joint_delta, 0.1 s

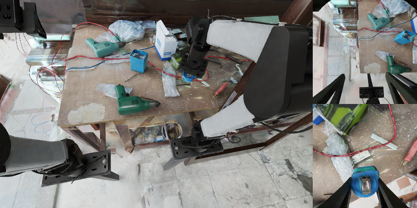R joints -1 82 58 -53 9 29, 286 -250 99, 22 -16 -96, -51 -86 3, 52. L joints 12 78 99 -83 6 11, 281 265 304, 48 1 -88, 0 -100 -1, 92. Camera -95 15 525, 50 -18 -85, -19 -98 9

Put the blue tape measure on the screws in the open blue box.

R533522566482465392459
